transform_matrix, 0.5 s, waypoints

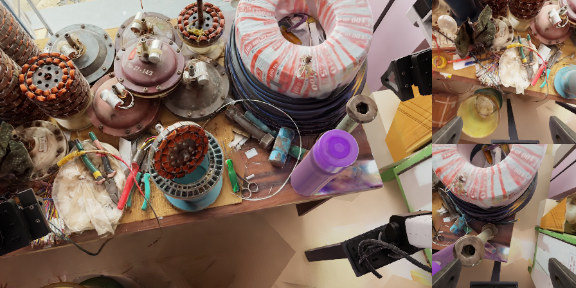R 275 -353 310, 45 -1 -89, 0 -100 1, 94. L 274 355 312, 47 0 -88, 1 -100 1, 94. Camera 88 86 870, 31 -12 -94, -36 -93 0
right matrix: 0.894 0.002 0.448 0.275 0.005 -1.000 -0.006 -0.353 0.448 0.007 -0.894 0.310; gripper: 0.094
left matrix: 0.883 0.014 0.470 0.274 0.015 -1.000 0.002 0.355 0.470 0.006 -0.883 0.312; gripper: 0.094

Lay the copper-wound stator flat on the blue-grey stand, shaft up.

left matrix: 0.881 0.073 0.468 0.302 0.160 -0.976 -0.148 0.331 0.446 0.205 -0.871 0.296; gripper: 0.078
